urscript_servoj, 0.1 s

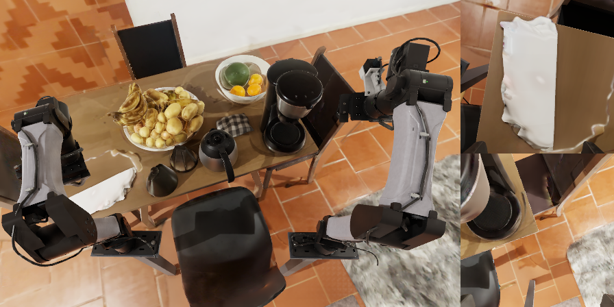R joints -14 76 100 -83 -6 -12, 278 -356 315, 51 0 -86, 0 -100 0, 92. L joints 23 70 70 -86 -15 -99, 157 431 185, -6 26 -96, 84 53 9, 70. Camera -174 -28 854, 51 1 -86, 1 -100 -1
servoj([-0.2360, 1.3258, 1.7410, -1.4538, -0.1086, -0.2087]) # right
rq_move(0) # right
servoj([0.4086, 1.2190, 1.2201, -1.5035, -0.2534, -1.7240]) # left
rq_move(62) # left

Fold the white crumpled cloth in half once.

halt
